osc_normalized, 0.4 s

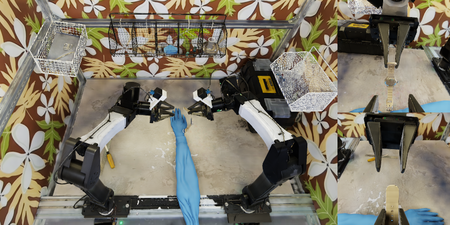R 331 -57 258, 0 92 -39, 100 -1 -1, 13. L 328 23 263, 0 -98 -18, -100 -1 9, 36. Camera -118 50 943, 54 -2 -84, -1 -100 1

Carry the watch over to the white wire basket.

[0.000, 0.001, 0.005, 0.005, -0.003, 0.002, 0.81, 0.006, -0.003, 0.000, -0.006, -0.002, -0.002, 0.22]
